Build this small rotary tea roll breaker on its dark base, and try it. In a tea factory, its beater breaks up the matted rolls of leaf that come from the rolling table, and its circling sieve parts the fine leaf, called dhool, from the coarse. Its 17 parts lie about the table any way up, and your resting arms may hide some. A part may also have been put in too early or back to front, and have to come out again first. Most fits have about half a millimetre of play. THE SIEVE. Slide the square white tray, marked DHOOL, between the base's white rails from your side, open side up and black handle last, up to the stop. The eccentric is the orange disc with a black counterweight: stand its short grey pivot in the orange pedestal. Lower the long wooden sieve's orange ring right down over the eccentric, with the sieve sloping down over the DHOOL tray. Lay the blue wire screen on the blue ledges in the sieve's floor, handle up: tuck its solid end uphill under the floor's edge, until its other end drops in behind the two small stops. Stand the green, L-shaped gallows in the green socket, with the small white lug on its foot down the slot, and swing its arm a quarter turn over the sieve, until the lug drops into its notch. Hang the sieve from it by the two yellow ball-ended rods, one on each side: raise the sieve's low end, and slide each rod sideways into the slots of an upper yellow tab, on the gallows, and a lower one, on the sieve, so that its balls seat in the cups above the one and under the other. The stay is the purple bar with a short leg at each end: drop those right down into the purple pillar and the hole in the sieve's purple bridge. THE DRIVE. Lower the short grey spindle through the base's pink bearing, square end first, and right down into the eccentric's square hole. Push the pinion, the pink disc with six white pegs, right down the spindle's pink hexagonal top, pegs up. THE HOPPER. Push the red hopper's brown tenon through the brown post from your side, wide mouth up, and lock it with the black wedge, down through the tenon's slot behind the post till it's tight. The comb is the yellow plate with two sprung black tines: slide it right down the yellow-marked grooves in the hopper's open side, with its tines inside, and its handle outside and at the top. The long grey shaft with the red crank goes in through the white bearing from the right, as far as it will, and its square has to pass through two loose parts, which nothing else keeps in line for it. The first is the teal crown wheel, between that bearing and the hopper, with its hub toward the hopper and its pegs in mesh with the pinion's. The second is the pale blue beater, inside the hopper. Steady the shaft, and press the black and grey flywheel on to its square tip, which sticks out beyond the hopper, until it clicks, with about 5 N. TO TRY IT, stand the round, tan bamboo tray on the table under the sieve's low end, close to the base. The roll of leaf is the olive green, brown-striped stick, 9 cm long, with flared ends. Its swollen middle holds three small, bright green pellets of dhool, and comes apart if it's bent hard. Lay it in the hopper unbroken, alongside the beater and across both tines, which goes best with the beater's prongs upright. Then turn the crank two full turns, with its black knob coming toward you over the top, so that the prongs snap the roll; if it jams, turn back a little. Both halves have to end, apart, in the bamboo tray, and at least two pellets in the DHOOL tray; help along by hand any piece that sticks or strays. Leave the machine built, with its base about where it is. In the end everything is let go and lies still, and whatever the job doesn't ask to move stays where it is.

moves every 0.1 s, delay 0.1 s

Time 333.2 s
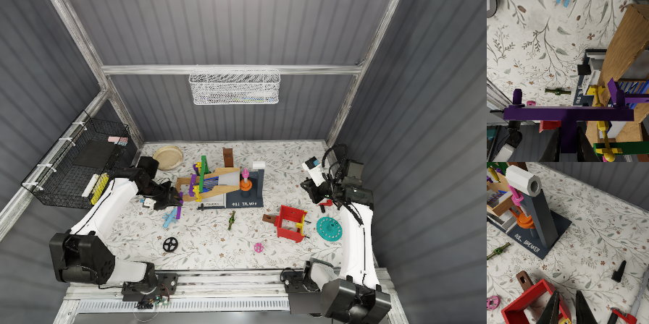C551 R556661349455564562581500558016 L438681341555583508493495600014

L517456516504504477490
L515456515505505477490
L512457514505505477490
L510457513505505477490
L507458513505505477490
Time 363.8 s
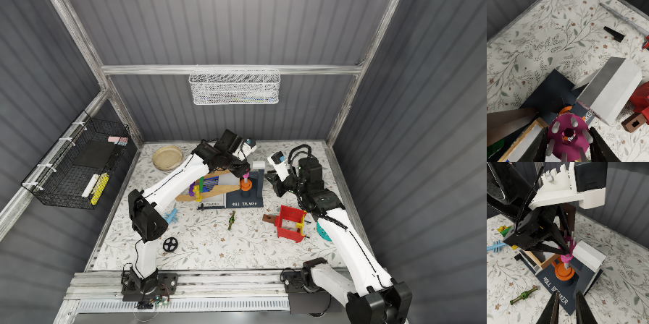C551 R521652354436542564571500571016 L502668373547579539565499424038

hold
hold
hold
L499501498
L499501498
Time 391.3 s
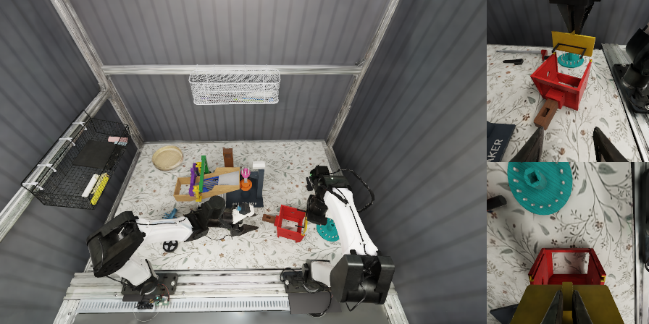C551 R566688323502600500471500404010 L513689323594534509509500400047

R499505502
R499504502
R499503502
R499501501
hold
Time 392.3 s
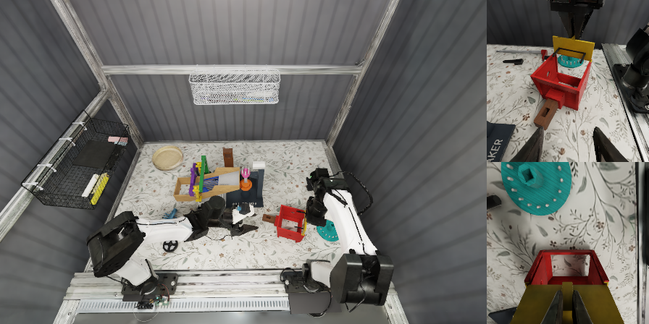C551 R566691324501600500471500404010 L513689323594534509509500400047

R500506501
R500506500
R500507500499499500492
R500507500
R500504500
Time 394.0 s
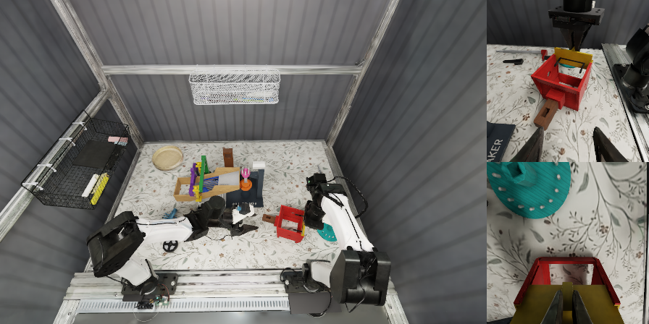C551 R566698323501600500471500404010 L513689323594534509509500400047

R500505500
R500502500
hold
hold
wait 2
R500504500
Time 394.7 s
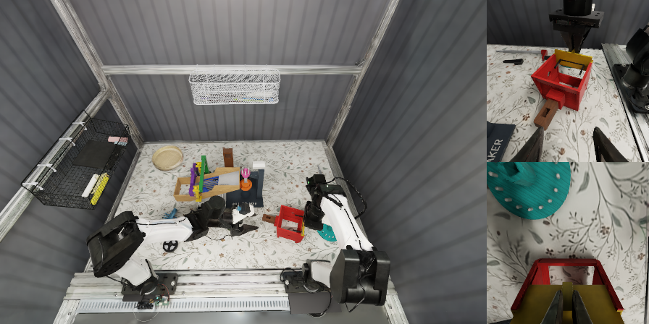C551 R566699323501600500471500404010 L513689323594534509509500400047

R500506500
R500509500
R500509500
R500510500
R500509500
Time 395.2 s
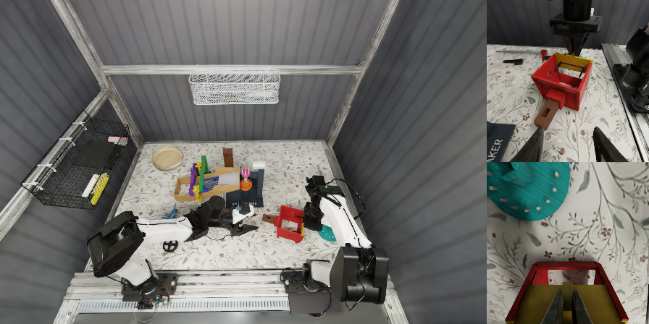C551 R566701323501600499470499404010 L513689323594534509509500400047

R500509500
R501509500
R501509500
R500510501
R500510501
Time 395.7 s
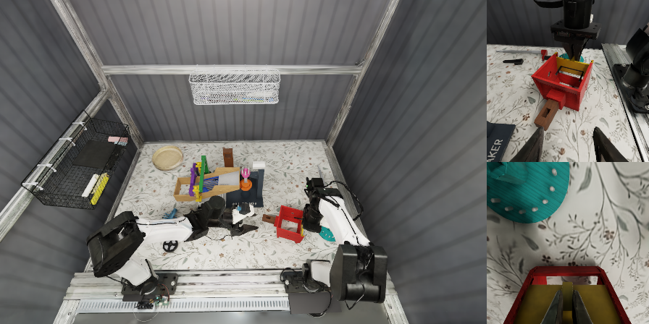C551 R566705323501600499470499404010 L513689323594534509509500400047

R500510501
R501509501
R501509501
R501506501
R500504501
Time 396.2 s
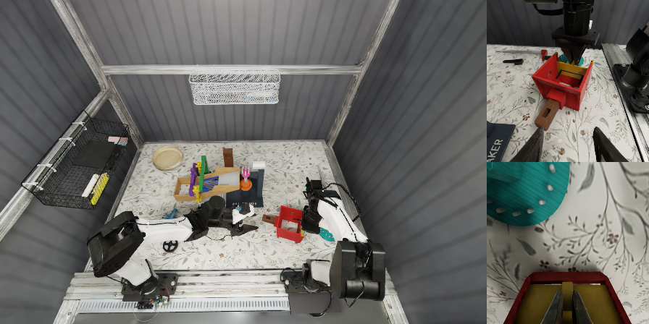C551 R566708323501600499470499404010 L513689323594534509509500400047

R500504501
R500504501
R500504501
R501504501
R501504500
R500503499
R500503499
R500503499
R501503499
R500503499
R500503499
R500502499500500500518
R500502500500500500518
R500501500500500500515
R500498500
R500497501
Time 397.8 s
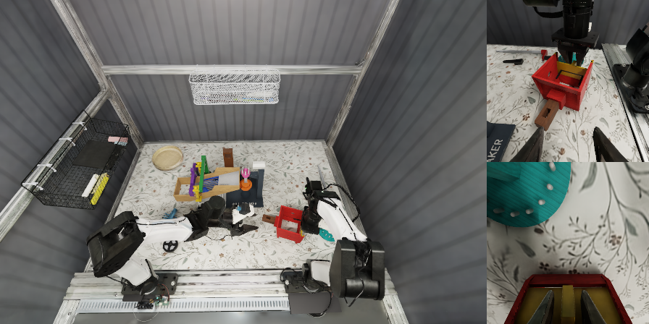C551 R566709323501600499470499404026 L513689323594534509509500400047

R500497501
R500497500
R500497500
R500497500
R500497501
R500497500
R500497500
R500497501
R500497501
R500497502
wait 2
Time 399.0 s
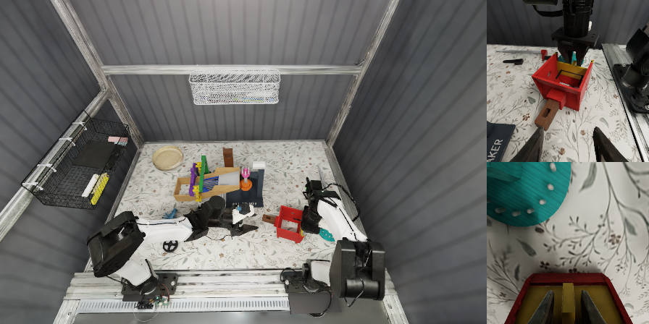C551 R566709323501600499470500404026 L513689323594534509509500400047

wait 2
R500489500 L487492504500495502500
R500477500 L475484509500490504500
R499471500 L463478511499486506500
R499473498499499500500 L456482511498484507500
R499478493497499501500 L454494509495484510500
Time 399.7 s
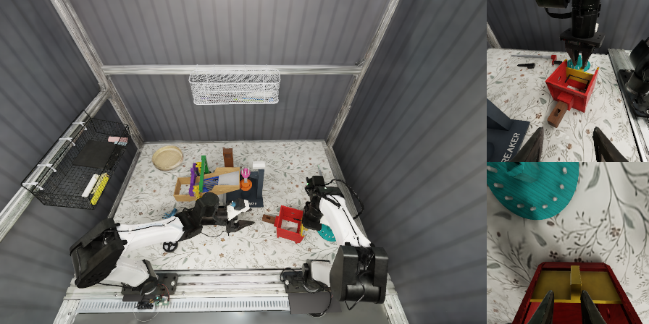C551 R566701325501600503470503405026 L507679326593532518517504402047

R499487492496499501500 L465510506493488511500
R499490495496495502500 L464513505493488511500
R498491498497490502500 L461511506493488511500
R498490502498487503500 L454503507493486510500
R498493502498489503500 L463502505495489508500
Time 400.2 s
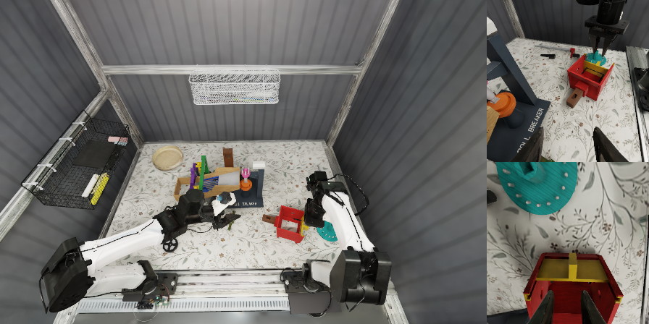C551 R565694325500600502476502403026 L491673330586540533534503406047

R498495503497487504500 L464503505494490508500
R497494504497484504500 L463504506494490508500
R497492506498482505500 L457498510494488508500
R497490508499479506500 L455492510496488506500
R497490508499478506500 L456491510497489507500
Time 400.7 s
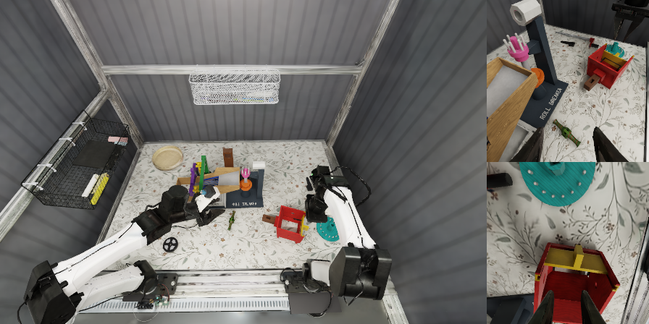C551 R565690328495600502492502400026 L475670334577546544549501413047

R497492507498480505500 L463498506496492507500
R496492506499479505500 L464500506495493507500
R496492506499478506500 L463501506495493506500
R496493506499480506500 L466499506496494505500
R496493507500480506500 L466498506496494505500
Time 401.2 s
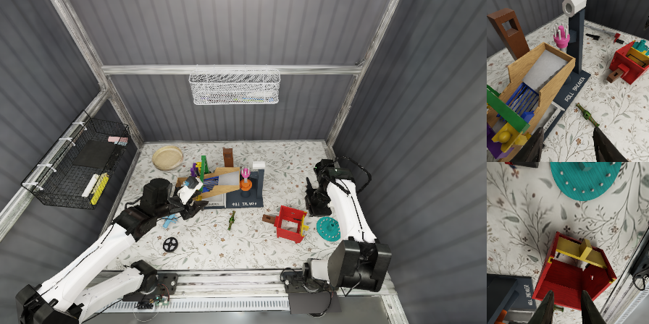C551 R565684331490599502516503401026 L459667339566552554562502422047

R496494507500480506500 L466497507496495504500
R496494507501480506500 L464498508496494504500
R496494508501480506500 L463499509495494504500
R495495508501480506500 L464500509494494504500
R495495508502480506500 L463501511494494504500
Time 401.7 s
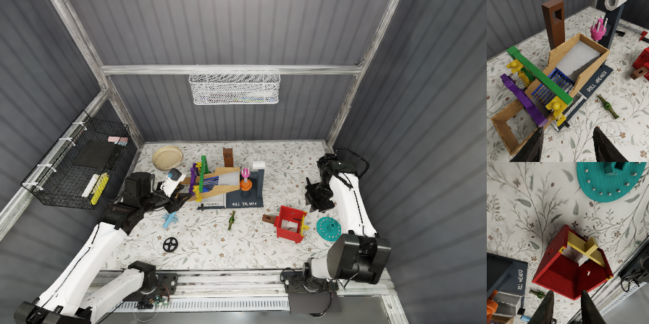C551 R564681334485599501534506406026 L445665345557556560572502431047

R496497506501485505500 L475504507494497503500
R496497506501485505500 L475505506494496503500
R496497507502484505500 L472505508494495503500
R496496508502483505500 L464503512493492502500
R497498507502486504500 L472503509494495502500
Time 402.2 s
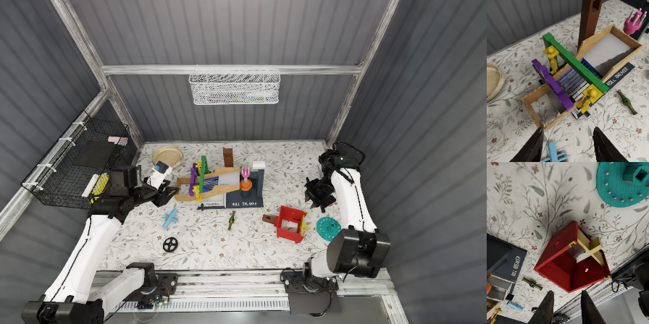C551 R563678336481598501551511415026 L430664350546561564580502441047

R496497508503483505500 L488504503496499501500
R495496510504479507500 L500504497497503500500
R495495512506475508500 L504504497498503499500
R494495513507473508500 L504503497498503499500
R493496511507472508500 L504503498498503499500
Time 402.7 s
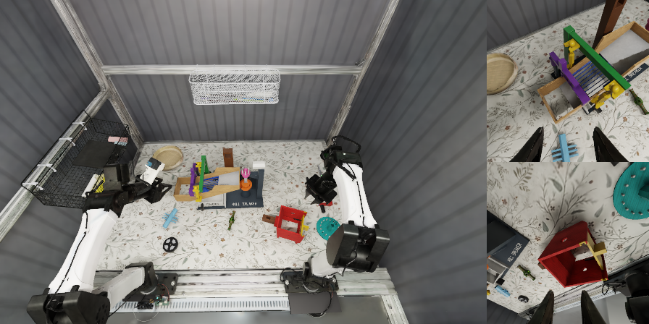C551 R563675339476597502567518428026 L424664352542564565584501445047

R492496511508472508500 L503502498498503499500
R492498510509472509500 L503502499
R492499510509472509500 L502501500
R492500510510472509500
R492500511511472509500
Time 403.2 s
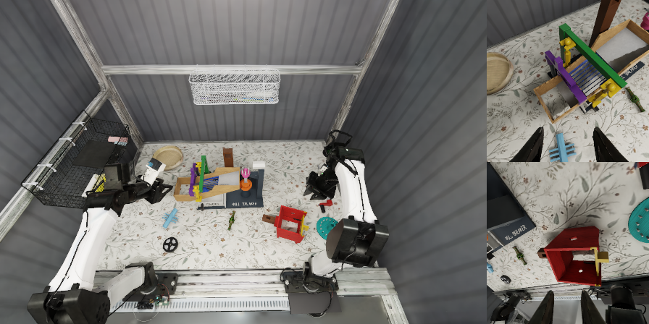C551 R562672342468595503585530458026 L425665351544565562582499443047

R492502510512473509500
R492502510513473508500
R492504510514473508500
R492506510514473508500
R492509510515473508500
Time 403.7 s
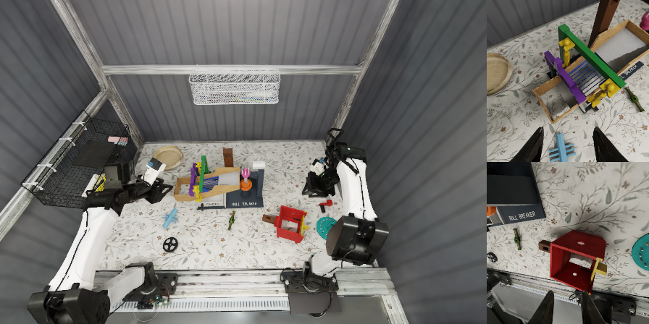C551 R560672343461592506592539490026 L425665351544565562582499443047

R492511509515473509500
R491513507515473509500
R492513507516474509500
R491514507517474508500
R491514506518475508500
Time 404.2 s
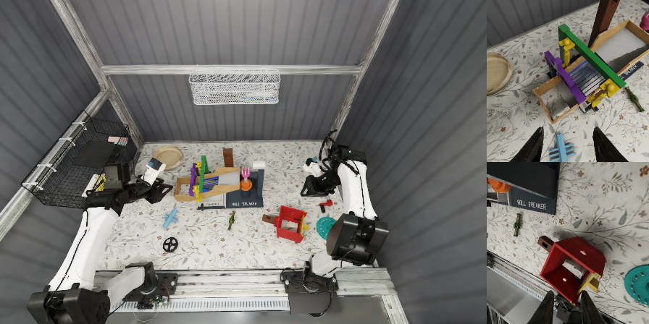C551 R559675344454589507587543523026 L425665351544565562582499443047

R491514505520475508500
R492513504521475508500
R492512503522476507500
R492511503523476507500
R492512502524476507500
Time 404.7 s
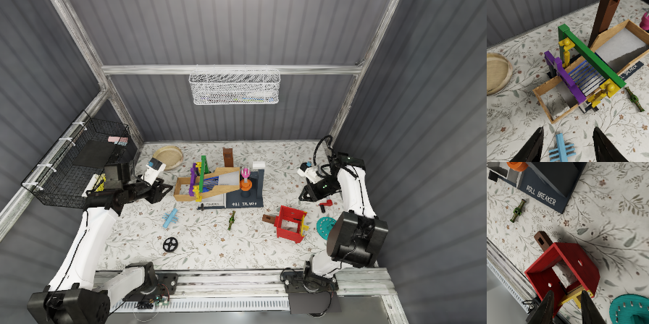C551 R558680343448585508576541551026 L425665351544565562582499443047

R492513502524476507500
R492514501524477506500
R492513501523479506500
R493509502519484505500
R493506503517486505500
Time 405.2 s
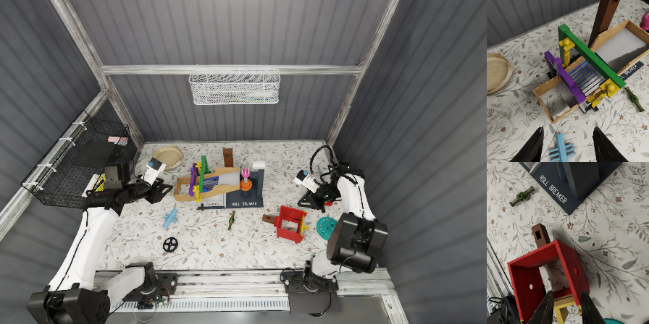C551 R557686341442581512558530576026 L425665351544565562582499443047

R493506503516488505500
R493507501514489505500
R494507500513490505500
R494507500514490505500
R494506500513491505500
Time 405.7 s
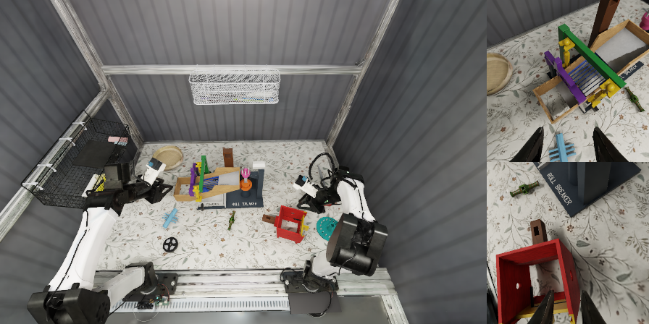C551 R557689341440578516547519586026 L425665351544565562582499443047

R494504500510493505500
R494501502507495505500
R494499502505497505500
R494500501503499505500
R494500501502499505500
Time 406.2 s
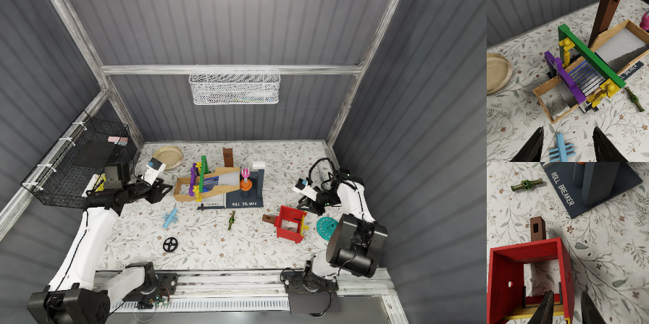C551 R557690341439577517541512590026 L425665351544565562582499443047

R494500500502499505500
R495500500502500504500
R497501500501500503500
hold
hold
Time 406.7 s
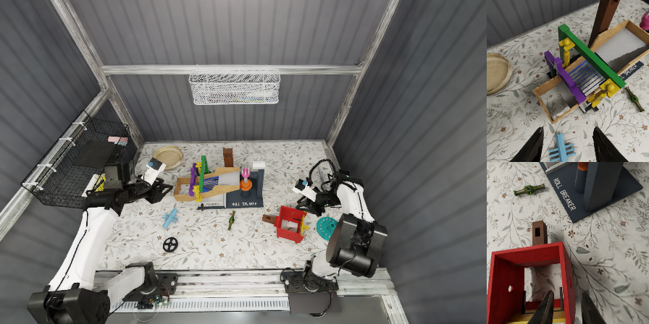C551 R555691341436574518540512591026 L425665351544565562582499443047

hold
R500503498503497500500
R500506497505495500500
R500507496506494500500
R500507497508493500500
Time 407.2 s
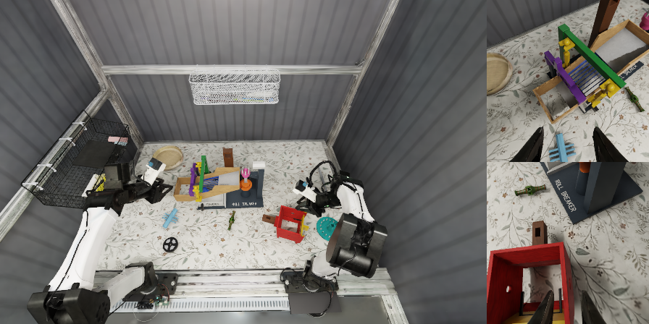C551 R555692340434573519537509592026 L425665351544565562582499443047

R500507497510492500500
R499507497510492500500
R499504499507494499500
R500500500505496499500
R500499501503498499500
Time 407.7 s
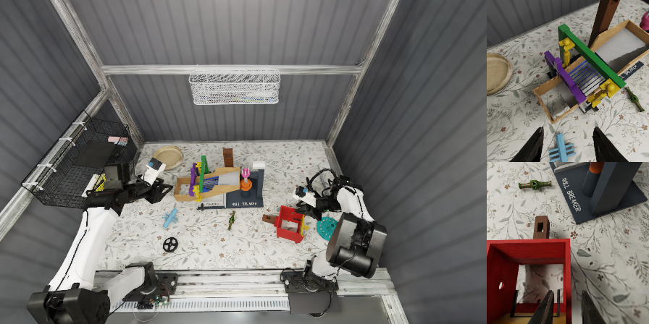C551 R555694339433571520530502595026 L425665351544565562582499443047

hold
hold
hold
hold
hold
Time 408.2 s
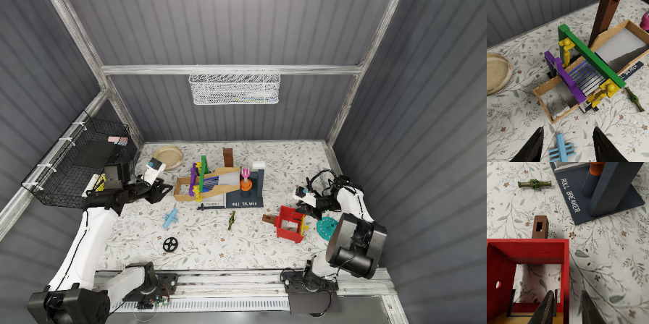C551 R555694340433571521529499596026 L425665351544565562582499443047

hold
R494506501
R489511503
R487514504
R488512506
R491510507
R492508507
